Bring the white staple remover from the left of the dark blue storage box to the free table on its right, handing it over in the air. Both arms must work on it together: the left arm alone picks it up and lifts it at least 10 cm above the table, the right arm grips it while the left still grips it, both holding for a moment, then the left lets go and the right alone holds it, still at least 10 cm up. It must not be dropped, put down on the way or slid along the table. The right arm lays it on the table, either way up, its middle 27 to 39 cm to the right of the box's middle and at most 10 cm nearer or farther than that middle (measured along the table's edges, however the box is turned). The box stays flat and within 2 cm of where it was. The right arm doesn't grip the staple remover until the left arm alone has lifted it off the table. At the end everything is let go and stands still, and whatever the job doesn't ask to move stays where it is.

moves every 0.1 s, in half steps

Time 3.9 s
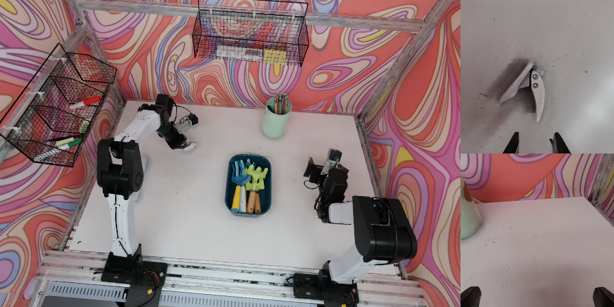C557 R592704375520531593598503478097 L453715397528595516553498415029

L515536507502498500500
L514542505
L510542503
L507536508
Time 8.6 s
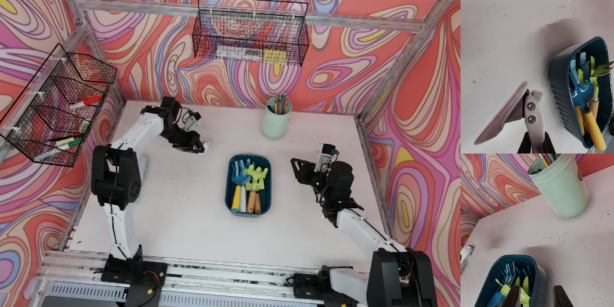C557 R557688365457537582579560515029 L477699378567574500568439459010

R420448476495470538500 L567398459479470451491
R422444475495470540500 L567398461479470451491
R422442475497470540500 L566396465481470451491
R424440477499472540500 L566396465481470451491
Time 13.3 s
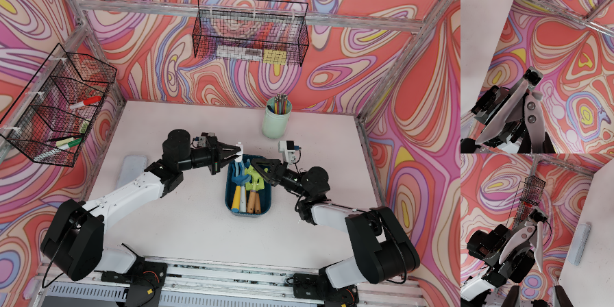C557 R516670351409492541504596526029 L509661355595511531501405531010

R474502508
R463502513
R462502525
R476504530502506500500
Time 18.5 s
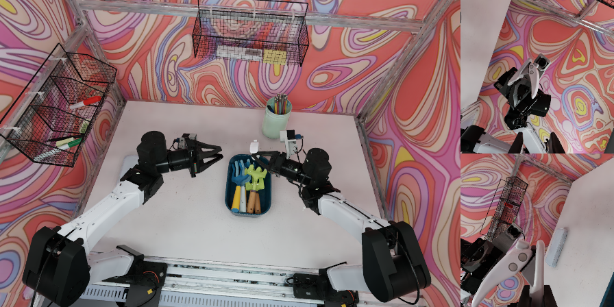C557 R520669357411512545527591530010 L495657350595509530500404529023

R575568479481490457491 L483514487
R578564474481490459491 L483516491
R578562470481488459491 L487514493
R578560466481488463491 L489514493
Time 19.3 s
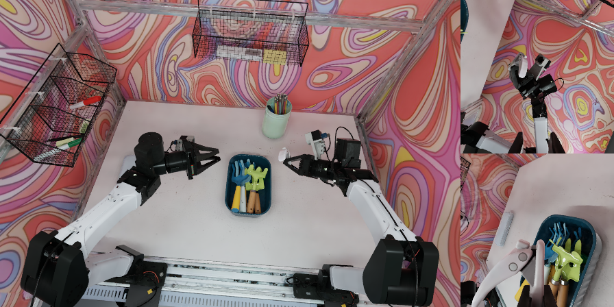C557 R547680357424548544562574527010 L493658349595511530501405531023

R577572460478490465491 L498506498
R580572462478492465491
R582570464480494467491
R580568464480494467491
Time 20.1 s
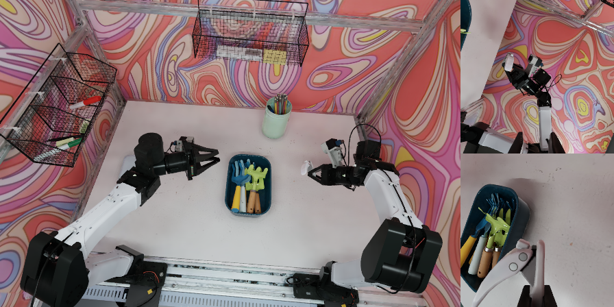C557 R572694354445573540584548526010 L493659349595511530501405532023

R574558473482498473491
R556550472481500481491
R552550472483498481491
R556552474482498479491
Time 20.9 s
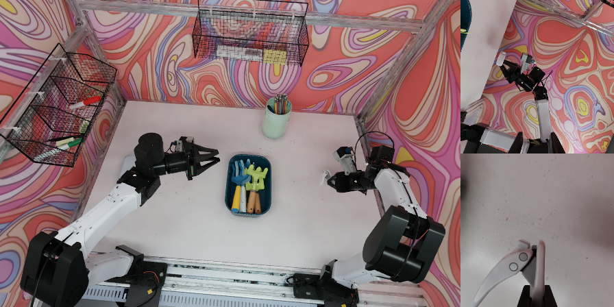C557 R593705352469587537594523524010 L493659349595511530501405532023

R567562477486500475491
R548556475485500483491
R536562471483500483491
R526566470483500483491
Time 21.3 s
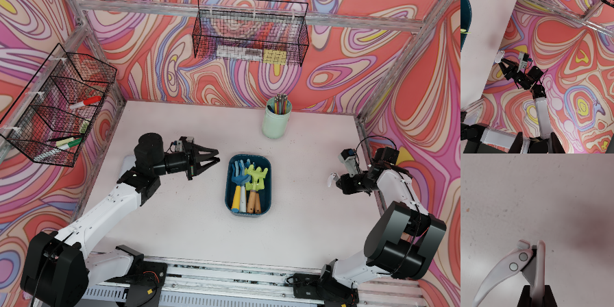C557 R603710353482591538596508525010 L493659349595511530501405532023

R524568468483502483491
R520564471483502487491
R514552473485502493491
R506550475486502497491
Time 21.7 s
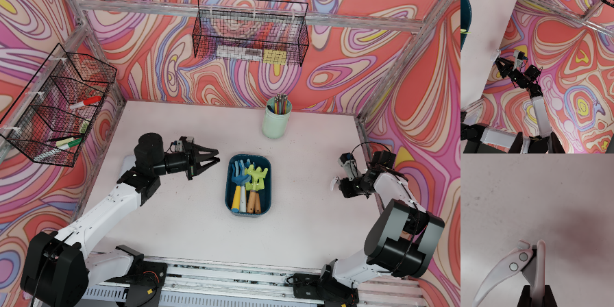C557 R607715352492593537597498525010 L493659349595511530501405532023

R498550472486502501491
R494552472484502503491
R492552470484502505491
R490548471484502507491
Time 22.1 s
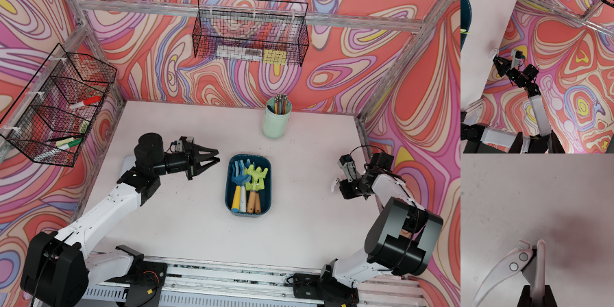C557 R609718352496593537597494524010 L493659349595511530501405532023

R488546471484502507491
R486544471485502509491
R484542471485502509491
R482538469485502511491
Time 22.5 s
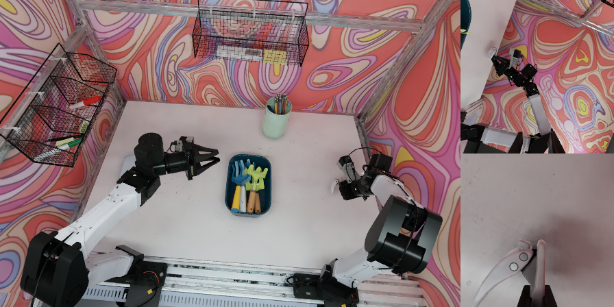C557 R610720353497593537597493524010 L493659349595511530501405531023

R482534469485502511491
R482534469485502511491
R482534467485502511491
R480534467483502511491
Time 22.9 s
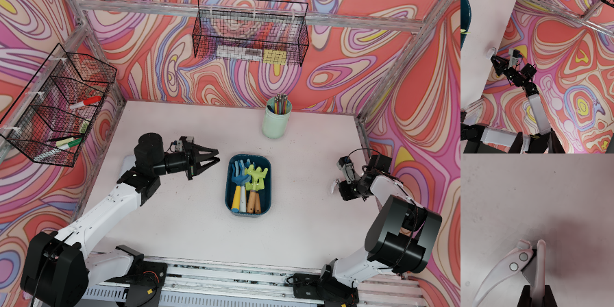C557 R609721352497593536597494524010 L493659349595511530501405531023

R482528471485502511491
R486516479489502509491
R489506487494502506491
R493502492
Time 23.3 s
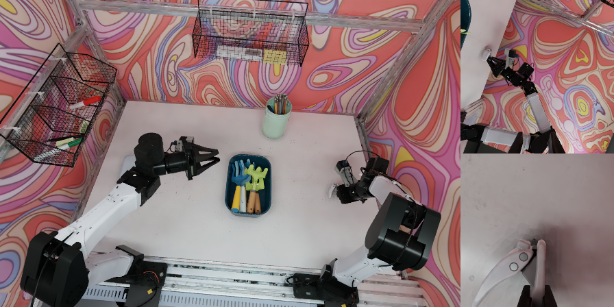C557 R608724349494595530597498524010 L493659349595511530501405531023

R496500496
hold
hold
hold
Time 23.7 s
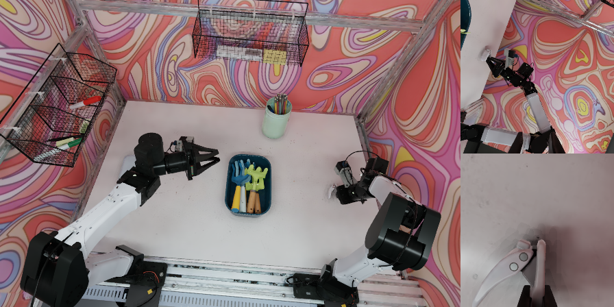C557 R607724348493595530597499524010 L493659349595511530501405531023

hold
hold
hold
hold
R500498502502500500515
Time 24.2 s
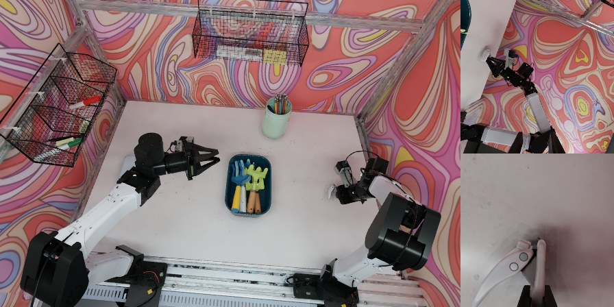C557 R607724348493595530597500524010 L493659349595511530501405531023

R500498502502500500515
R500498502502500500513
hold
hold
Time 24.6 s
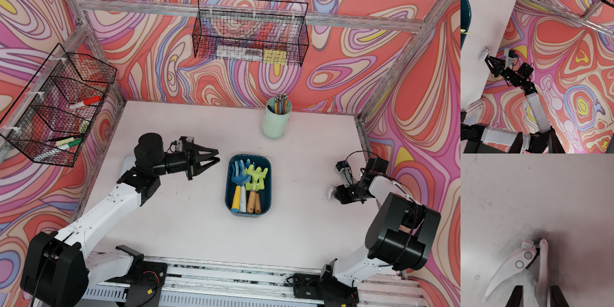C557 R607724348492595530597500524024 L493659349595511530501405531023

hold
R502486498
R504476494
R505450486
R508426477
R512412475
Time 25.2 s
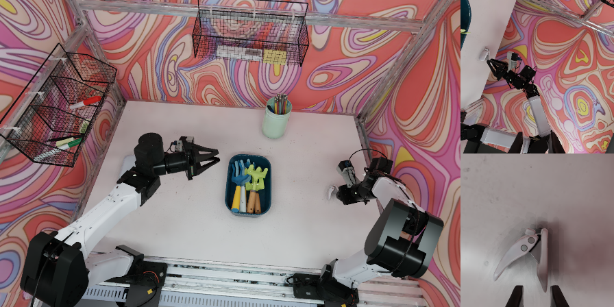C557 R607718346493595531597500522024 L493659349595511530501405531023

R512406477
R504428478
R500450476494496500500
R497474480494494500500
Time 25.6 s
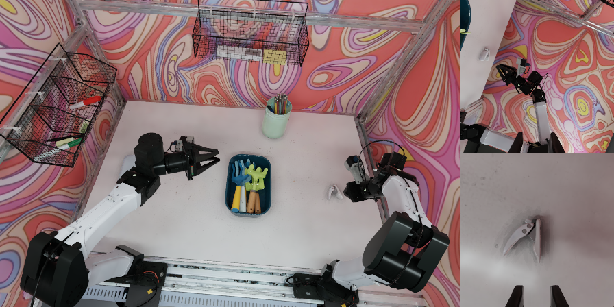C557 R609708344493595532598499522024 L493659349595511530501405531023

R499484488496496500500
R502486494
R504484500
R506484502
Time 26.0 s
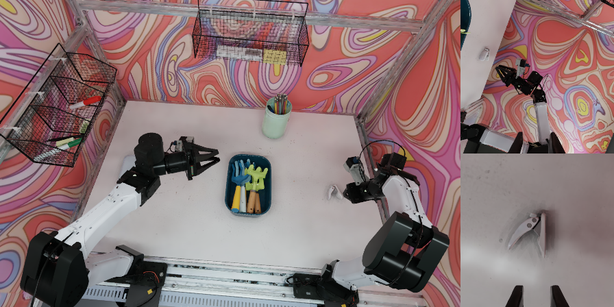C557 R608708343492595530597501523024 L493659349595511530501405531023

R506484502
R506484504
R504490502
R502496500
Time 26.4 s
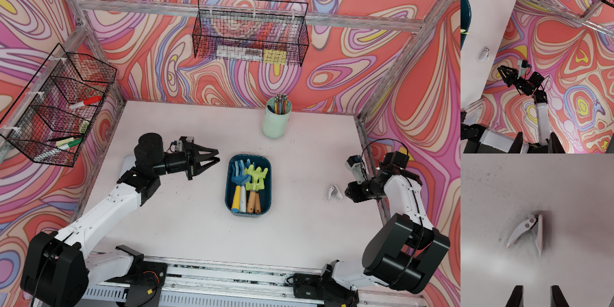C557 R609706343493595531597500524024 L493659349595511530501405531023

hold
hold
hold
hold
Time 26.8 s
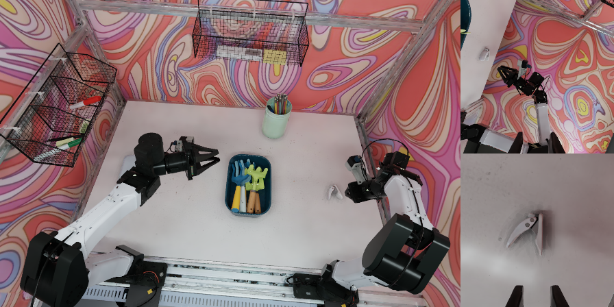C557 R609706343493595531597500524024 L493659349595511530501405531023

hold
hold
hold
hold
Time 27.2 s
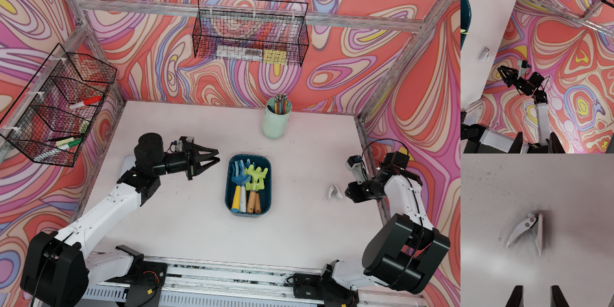C557 R609706343493595531597500524024 L493659349595511530501405531023

hold
hold
hold
hold
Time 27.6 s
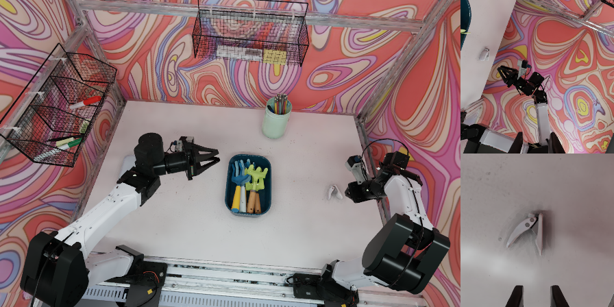C557 R609706343493595531597500524024 L493659349595511530501405531023

done
